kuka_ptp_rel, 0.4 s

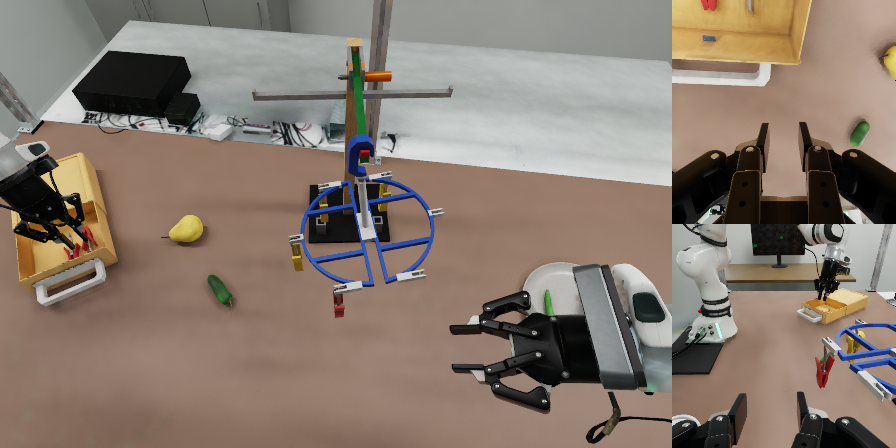R joints 14 -32 14 -156 88 120 -118, 305 -153 358, -2 90 -43, 100 2 0, 46. L joints -16 20 36 -115 -27 107 -9, 489 622 155, -24 -37 -90, 71 -70 10, 28. Camera 147 -15 839, 56 9 -82, 15 -99 0

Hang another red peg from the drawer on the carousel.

R: GRIP(46.1)
L: PTP_REL {A1 6.12, A2 10.06, A3 -1.24, A4 8.35, A5 -0.24, A6 0.70, A7 7.12}
L: GRIP(28.1)
